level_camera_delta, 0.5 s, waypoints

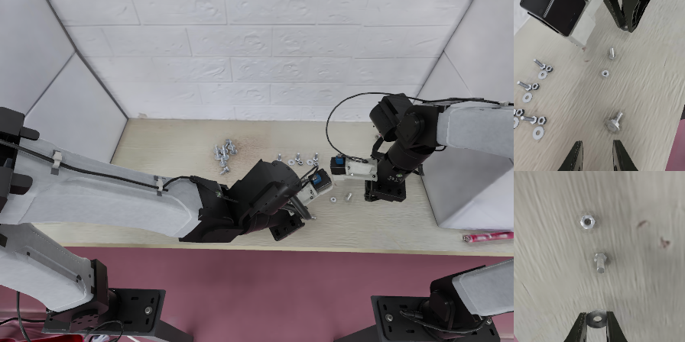R 252 522 322, -8 99 7, 24 -5 97, 18. L 83 488 277, 61 64 47, 44 22 -87, 26. Camera 569, -1 80 60, 100 1 0

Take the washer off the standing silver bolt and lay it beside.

R506527497497498499482 L500500500500500501499
